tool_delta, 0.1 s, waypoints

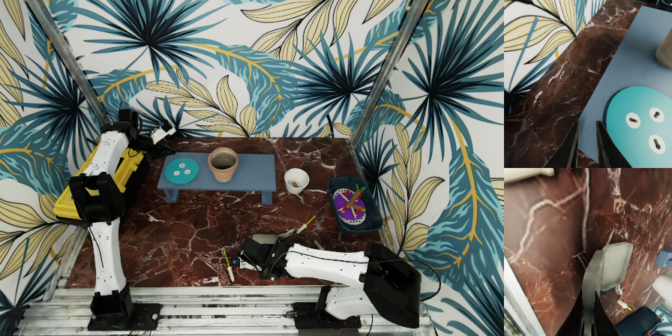R 68 836 275, -1 92 40, 0 -40 92, 9. L -303 725 664, 65 67 35, 48 0 -88, 21. Camera 882, 2 78 62, 100 -2 0

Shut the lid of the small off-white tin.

R503495492529500495496 L500500500500500500499
